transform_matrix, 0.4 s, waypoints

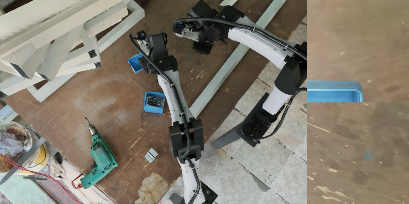R 371 -237 164, 23 0 -97, 33 -94 8, 9. L 501 -101 103, 51 -20 -84, -32 -95 3, 2. Camera 182 244 1135, 17 -21 -96, -76 -65 0
right matrix: 0.915 0.330 0.231 0.371 0.340 -0.941 0.000 -0.237 0.217 0.079 -0.973 0.164; gripper: 0.009
left matrix: 0.796 -0.322 0.512 0.501 -0.254 -0.946 -0.201 -0.101 0.549 0.030 -0.835 0.103; gripper: 0.002

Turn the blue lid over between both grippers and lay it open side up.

right matrix: 0.916 0.325 0.236 0.372 0.335 -0.942 -0.002 -0.239 0.222 0.081 -0.972 0.166; gripper: 0.008
left matrix: 0.843 -0.320 0.432 0.497 -0.285 -0.947 -0.147 -0.097 0.456 0.001 -0.890 0.039; gripper: 0.000
